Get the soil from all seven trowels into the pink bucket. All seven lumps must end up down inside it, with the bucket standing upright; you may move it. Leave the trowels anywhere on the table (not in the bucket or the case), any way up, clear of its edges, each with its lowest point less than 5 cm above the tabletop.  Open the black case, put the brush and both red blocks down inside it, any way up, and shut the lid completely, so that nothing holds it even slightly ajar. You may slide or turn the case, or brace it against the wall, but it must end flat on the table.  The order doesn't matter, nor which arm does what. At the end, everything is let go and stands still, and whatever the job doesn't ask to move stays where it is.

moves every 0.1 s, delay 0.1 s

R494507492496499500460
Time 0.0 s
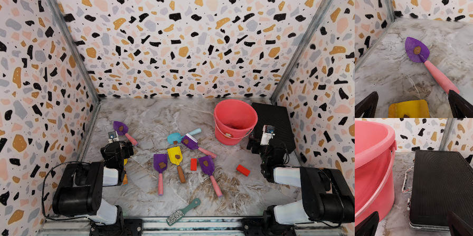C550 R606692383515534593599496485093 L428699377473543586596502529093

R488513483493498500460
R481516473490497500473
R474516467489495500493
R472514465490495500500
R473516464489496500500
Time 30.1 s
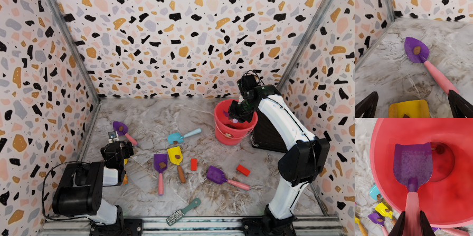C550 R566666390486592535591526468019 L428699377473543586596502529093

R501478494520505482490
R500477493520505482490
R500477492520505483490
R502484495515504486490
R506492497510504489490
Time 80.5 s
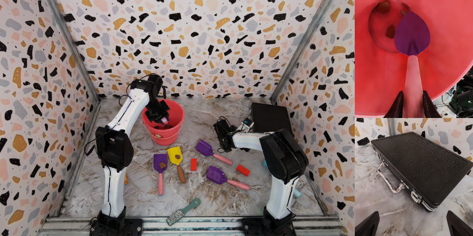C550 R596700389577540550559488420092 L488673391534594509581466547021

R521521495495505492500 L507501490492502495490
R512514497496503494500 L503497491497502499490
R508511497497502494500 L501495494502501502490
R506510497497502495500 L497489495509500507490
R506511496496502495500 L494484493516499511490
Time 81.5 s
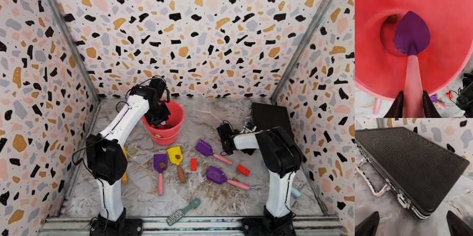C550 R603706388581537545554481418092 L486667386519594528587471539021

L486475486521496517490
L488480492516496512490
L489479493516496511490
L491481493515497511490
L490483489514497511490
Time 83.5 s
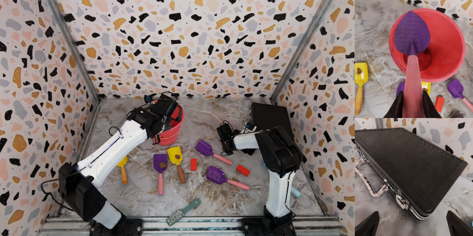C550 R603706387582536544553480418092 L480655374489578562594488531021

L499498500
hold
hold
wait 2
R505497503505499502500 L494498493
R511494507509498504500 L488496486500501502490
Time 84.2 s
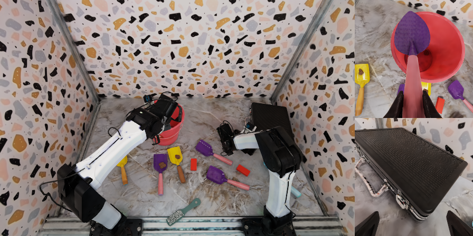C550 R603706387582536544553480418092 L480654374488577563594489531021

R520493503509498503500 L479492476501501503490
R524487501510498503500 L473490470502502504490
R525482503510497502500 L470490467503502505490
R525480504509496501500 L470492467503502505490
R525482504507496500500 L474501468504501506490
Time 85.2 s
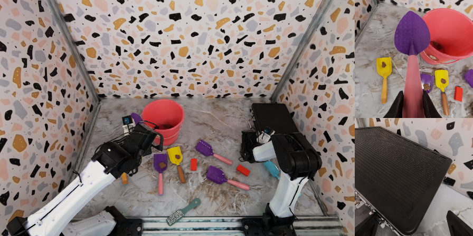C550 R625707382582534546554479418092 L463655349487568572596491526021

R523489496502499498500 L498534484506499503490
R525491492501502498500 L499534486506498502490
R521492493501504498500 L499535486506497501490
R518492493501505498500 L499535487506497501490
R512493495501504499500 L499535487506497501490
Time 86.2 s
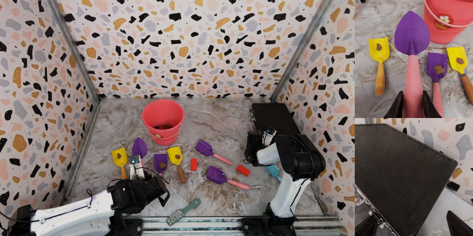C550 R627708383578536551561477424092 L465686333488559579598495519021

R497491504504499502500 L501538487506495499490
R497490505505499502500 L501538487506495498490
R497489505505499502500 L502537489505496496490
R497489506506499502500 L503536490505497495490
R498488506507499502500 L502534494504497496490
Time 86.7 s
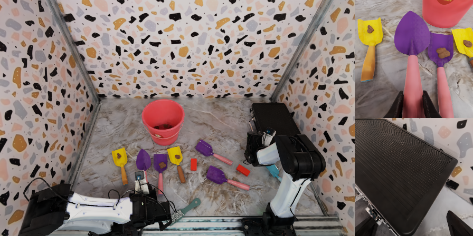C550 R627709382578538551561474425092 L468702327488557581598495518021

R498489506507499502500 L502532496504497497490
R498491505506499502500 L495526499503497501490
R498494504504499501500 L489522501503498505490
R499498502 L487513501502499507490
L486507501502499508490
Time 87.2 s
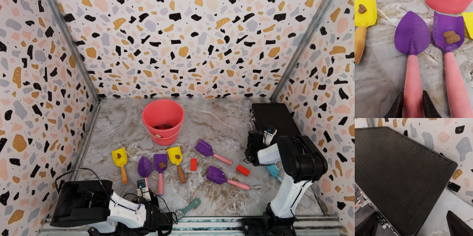C550 R626706383577536553562479424092 L468714325488556582598494519021

L488502501502500507530
L487501501501500507530
L487501501501500508524
R500502499 L487501500501500508500
R500502499 L487501500500500508500
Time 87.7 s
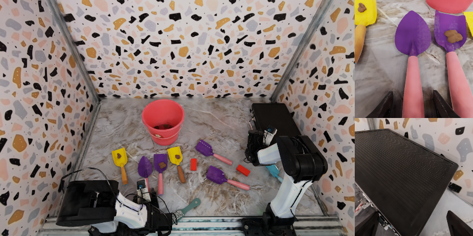C550 R626705384577536554562480424092 L468715325488555583598493519050

R500502498 L487501500500500508500
R500502498 L487492500500500508500
R500502498 L490482500500500507500
R501502499 L495468500500500505500
R500501499 L500457501500500503500
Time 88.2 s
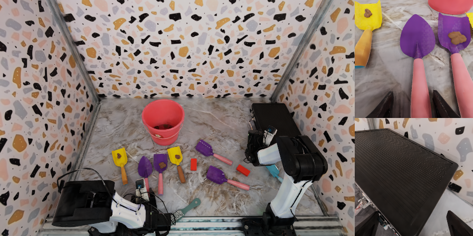C550 R626706384577536554562480424092 L466713325486554583598496519050

L499462502500500504500
L504469506500499506500
L512475510499499508500
L526482514500499505500
L536488517500499501500
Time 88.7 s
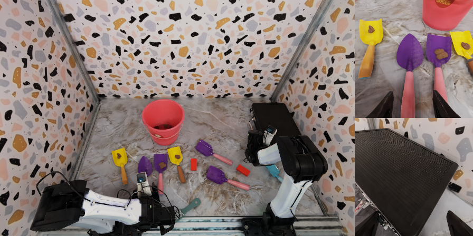C550 R626706384577536554562480424092 L471700327485554583598495521050

L538495518500499502500
L540496520500498501500
L543495520500498501500
L542495521500498501500
L542496521500497501500
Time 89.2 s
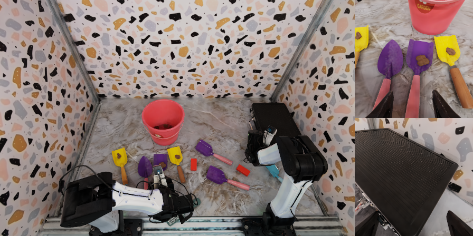C550 R626706384577536554562480424092 L485699334480553582597500524050

L541496521
L539498519500497500500
L533499517
L526501514500498500500
L514501509
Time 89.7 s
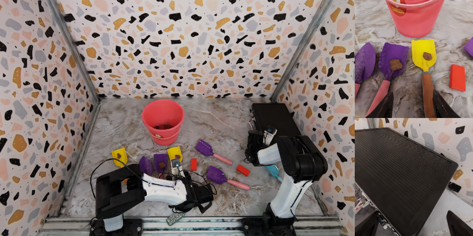C550 R626706383577536553562480424092 L501699341477553582596499527050

L510503507
L509505507
L511507508
L511506508
L511505507500499499500
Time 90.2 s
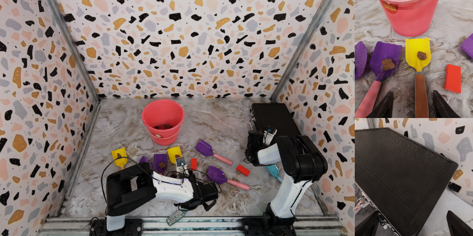C550 R626706383577536553562480424092 L504701343476553581596501528050

L510502506
L507504505
L504506505
L503508504
L502506504
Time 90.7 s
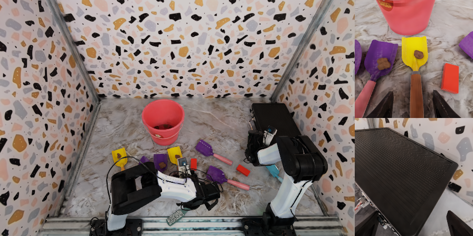C550 R626706383577536553562480424092 L506703343476553581596501528050

L501505503
L500504503
L500504503
L499504503
L499504503
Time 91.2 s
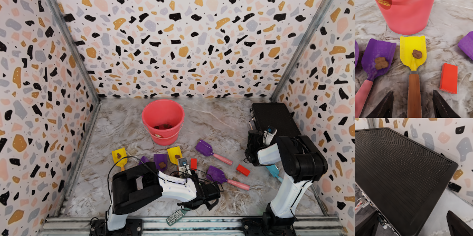C550 R626706383577536553562480424092 L507703344476553581596499528050

L499503502
hold
hold
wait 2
R506499498500502500500 L504509502501500498500
R512497497500503499500 L508517504501500495500
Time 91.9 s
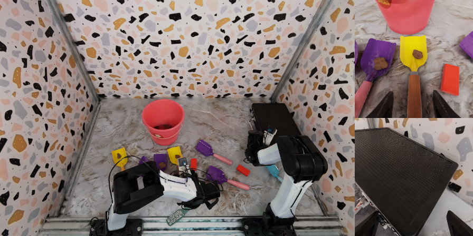C550 R626706383577536553562480424092 L507704344476553581596500529050

R519495490500507496500 L506525504501500496500
R524493484499511494500 L504528504
R530488479499515493500 L501523503500500499500
R537484474500520491500 L500518502500500500500
R539479473501521491500 L500510501500500500500
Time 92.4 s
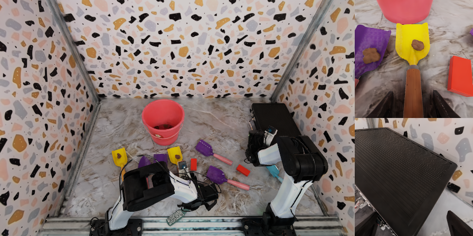C550 R627706383577536553562479425093 L507714345476553581596500529050

R540473474503522491500 L499505500500500501500
R540467474504522491500 L499502500500500501482
R540460476505522491500 L500501500500500500482
R540454476504522491500 L500502500500500500484
R540450476502521491500 L500502500499500500493
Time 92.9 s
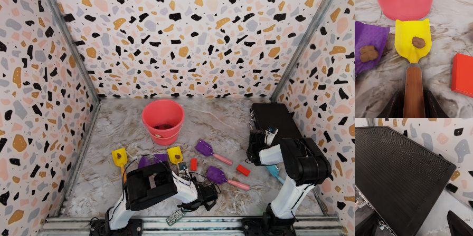C550 R627705382576538553563477426093 L507716345475553581596500529033

R541446477501520491500 L500502500499500500490
R542445477500519491500 L500502499499500500493
R544444478500518492500 L500492499499500500477
R546444479500518492500 L500483498499500500477
R548443481502518492500 L500467493499500500478
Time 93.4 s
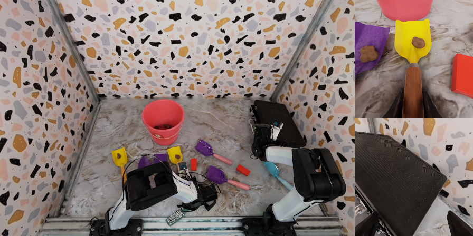C550 R628693381575541553565475428094 L506716346475553581596501529023

R550442482504519492500 L503451488
R546451485508519491500 L507444483501500496490
R541460487511519491500 L508447479501500496490
R532477488510518492500 L502465483
R526487490511517493500 L497478490
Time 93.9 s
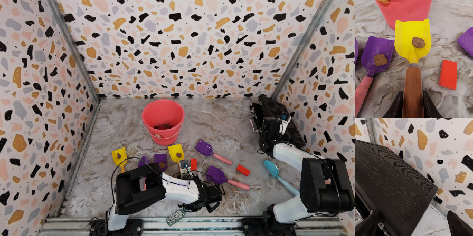C550 R632683382574541553565476428094 L508703341476553581596501528023

R521496491510516493500 L495485495
R517504492509515494500 L498486498
R511510493507513495500 L501486498501499496490
R506513493504512496500 L502486499501499496490
R500508495504509498500 L503487499501499496490
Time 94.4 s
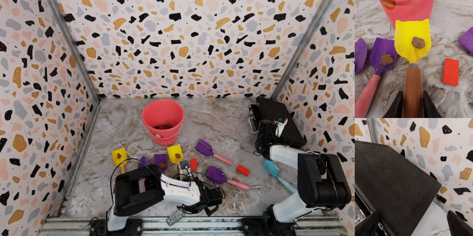C550 R630686383575538554564477427093 L507702340474553581596504528023

R495503498505507499500 L503491499501500497490
R490502502507504500500 L502496499
R484508505507501501500
R483518506506500502500
R486523505505500502500
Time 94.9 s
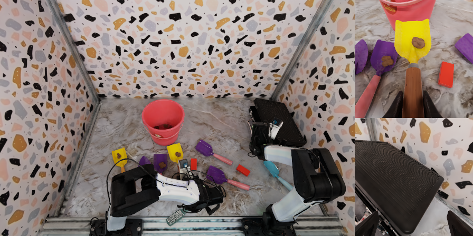C550 R626691383577536553562478425093 L507698340475553581596500530023

R491523503505501501500
R494515503505501501500
R496510503505501501500
R497506504505501501500
R497508503504501501500
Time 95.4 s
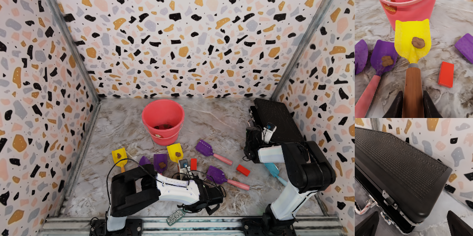C550 R623699383577536553562479425093 L507698340475553581596500530023

R496510501
R496510501502501501500
R497510501
R497510501501501501500
R497508501
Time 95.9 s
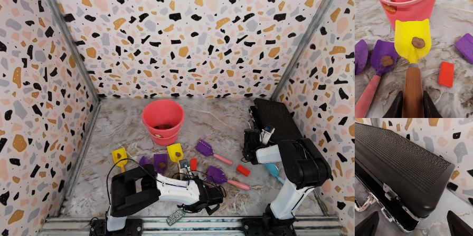C550 R622702382577536553562479425093 L507698340475553581596500530023

R498505501
R498503501
R499502501
R499502501
R499502501
R499502501
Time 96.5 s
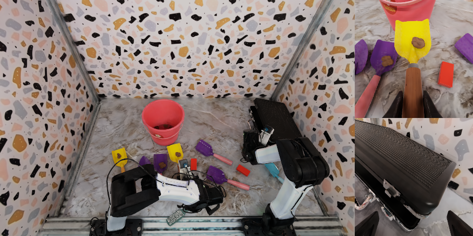C550 R621703382577537553562479424093 L507698340475553581596500530023

hold
hold
hold
hold
hold
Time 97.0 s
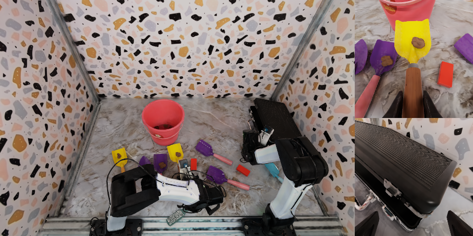C550 R621704383577536553562480424093 L508698340475553581596500530023

hold
R507497504502498500500 L492491497497499505490
R514494508505497501500 L484481493495497509490
R521496507504497500500 L483467491494496509490
R525498506501497500500 L486455490494495506490
R522500505499496500500 L488450490494495504490
R517497504498496500500 L488449491494495502490
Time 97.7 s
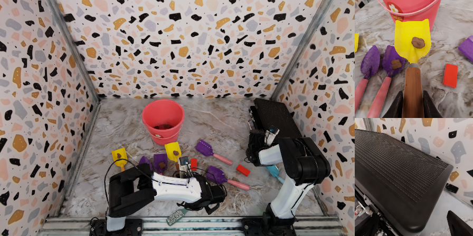C550 R628703383578534553560483422093 L505690338469554578595508531023

R514496503497496500500 L488451492494494500490
R513495501496497500500 L488451492494494499490
R510494501497497500500 L489461493495495499490
R509481500499498500500 L488457496496495495490
R509467498500500499500 L487452500496494491490
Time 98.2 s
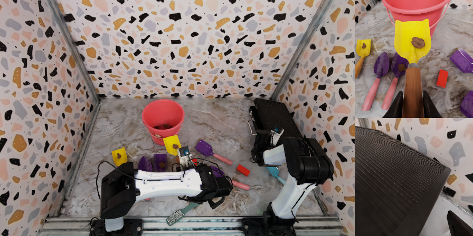C550 R633704382577536552561480424093 L505673337468558575594506535023

R512454497501502499500 L484451508495493488490
R516444498503504499500 L479454515495493489490
R523437500505506499500 L477467523494494492490
R527435500506507498500 L481478528493495495490
R524447500506506498500 L490487521493498497490
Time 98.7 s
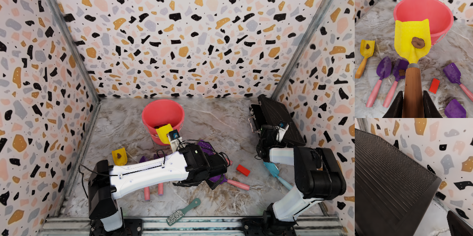C550 R635693381577539550562476425093 L500658343470564571590494543023

R527448499507507498500 L496491524494498496490
R532448498507508498500 L499493528494498495490
R530450499508508498500 L501495525495498495490
R537448497509510497500 L501499530494497496490
R540449496508510497500 L504502533493498496490
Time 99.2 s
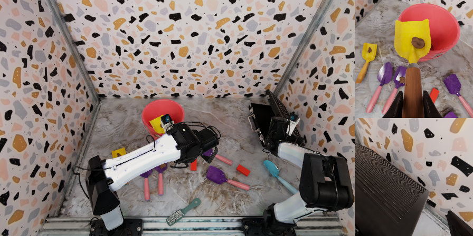C550 R641683381579539547558476422093 L495654353469569566587493549023

R545451495507511497500 L504503540492497495490
R548452494507512497500 L502503543491496494490
R544458494507511497500 L506505543490497491490
R539464495506510497500 L508508542489498489490
R529472497505507497500 L507515537486500484490
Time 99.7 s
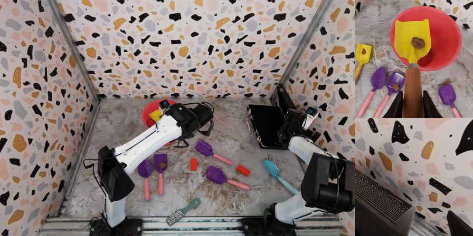C550 R656672380585536539548479415093 L494654370468576557582492557023

R521477498504505497500 L507520533483502480490
R514481499503503498500 L505524526481503477490
R512482499503503498500 L506525523482504475490
R504484495502504498500 L506527518481505475490
R496487491501505498500 L507527517481505474490
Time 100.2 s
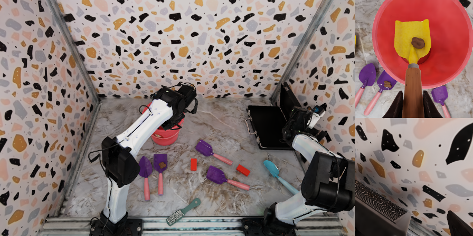C550 R660670379586536536545479413093 L490662381483591538578488562023

R482488488500504498500 L508527517481505474490
R471489486500502499500 L508525517481504473490
R464491485498496501500 L507522517482503474490
R461497484495490503500 L506519516483503474490
R463505483491485504500 L504517516487503479490
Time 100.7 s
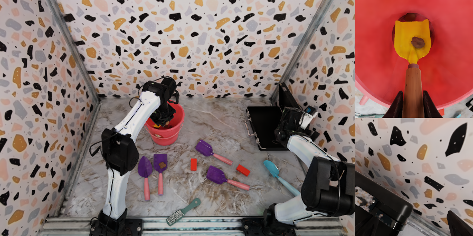C550 R650669377586536537546476415093 L487673389508598516573484566023

R465512484488481505500 L502515517490502482490
R467515486485478506461 L505508512494502487490
R467516488483475507461 L507503507497502490490
R467516488482474507480 L509499501498502492490
R466518487482473507500 L509497501499501493490
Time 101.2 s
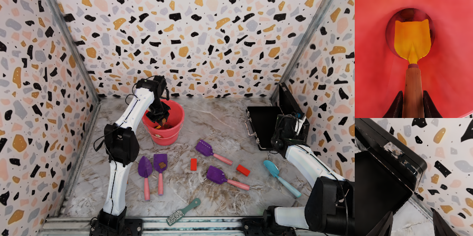C550 R638673371575546547564469430055 L485679394520598506571481568023

R465519486481472507500 L506492502505500500490
R465520485481472507500 L505486503511499507490
R465519486481472507500 L505479497516498513490
R464519485482472507500 L506467491520498517490
R464519484482471507500 L506456487523497519490
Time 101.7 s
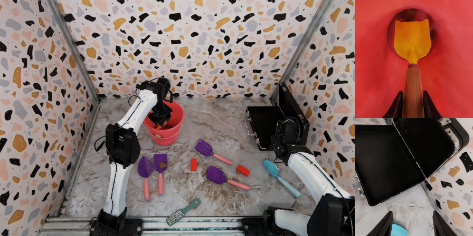C550 R627679367557561555582463457054 L486680392511599509574485566023

R463519483482471507500 L503453488525496519490
R463518483482471507500 L499457487524495520490
R462517482482471507500 L496462486522494521490
R462516482483471508500 L497463487522494522490
R463514482483471508500 L496463485522495522490
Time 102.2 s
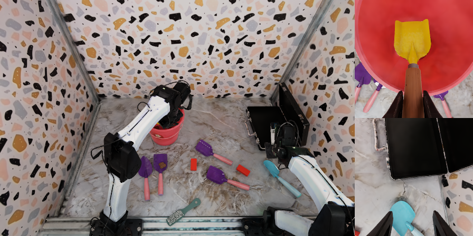C550 R616686362536576554592463491054 L492666384487593533579490560023

R463512482484471508500 L501465484521496518490
R462510483484471508500 L504465485520497514490
R462509484485471508500 L499471492515496508490
R462508485485471509500 L493478498511496504490
R463508485484471509500 L489481504508495501490
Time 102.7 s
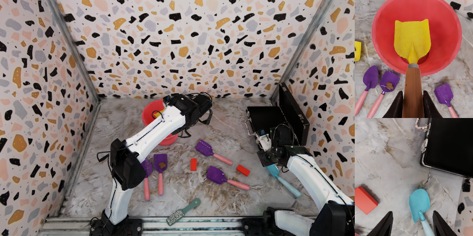C550 R605693356516588544592471526054 L498659376471582549583496556023

R463508485484471509500 L489483504507496500490
R462508485485471509500 L491484503506496499490
R463508485485472509500 L492484503506496499490
R465508487487474509500 L493486502505497499490
R468508490489476509500 L496488502504498499490
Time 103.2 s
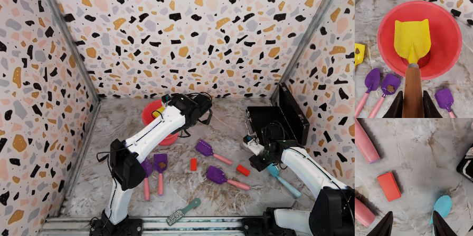C550 R595699352500596529582483555054 L496657377468580551581496558023

R473506492491480508500 L498493500
R479505493494485508500 L500498501
R483503495496489507500 L500502500
R486503495497491507500 L501503500
R486504495497492506500 L501503500
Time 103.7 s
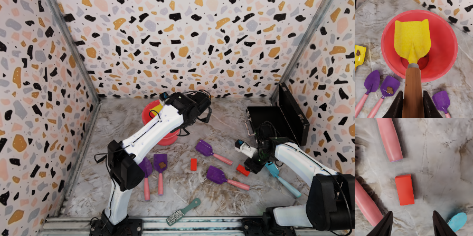C550 R588704350492598518570493571054 L495654377468578554580492559023

R487506495496493506500 L501503500
R488504494497494506500 L501503500
R490505492497495506500 L501503500
R491506491497496505500 L501503500
R491505491497496505500 L501503500
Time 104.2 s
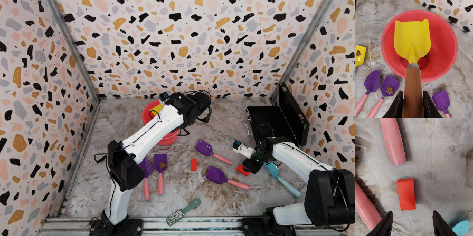C550 R587707350491598516567494574054 L495654377468578554580492559023

R491503492497496505500 L501503500
R491500493497496505500 L501503500
R492500493497496505500 L501503500
R492500493497496505500 L501503500
R492499493497497505500 L501503500
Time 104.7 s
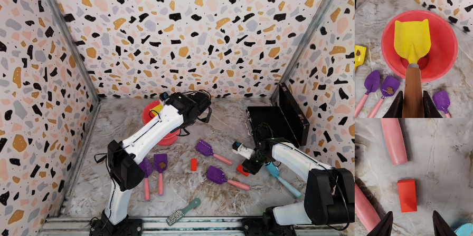C550 R586708350490598516567495574054 L495654377468578554580492559023

R493499493497497505500 L501502500
R495499495498498504500 L501502500
R497499496
R499499497
R501499498
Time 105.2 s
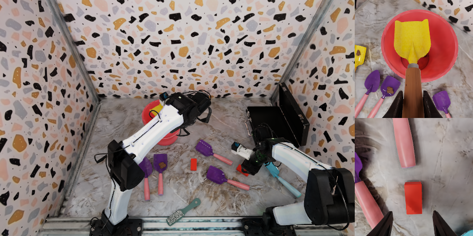C550 R584708349485598514564499577054 L495654377468578554580492559023

hold
hold
hold
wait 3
R500512509504499499500 L491496509504504498490
R500525517507497499500 L481491517508509497490
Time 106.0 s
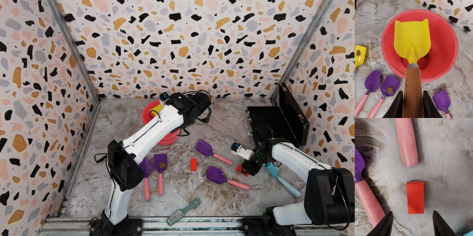C550 R584708348485598513564500577054 L495654378468578554580493559023

R500530513505497499500 L467484518510511497490
R501529509503498499500 L462470517512512496490
R501523506502499499500 L465465515513513496490
R501516504501499499500 L470470513511513498490
R501513501499499499500 L473478512508513500490
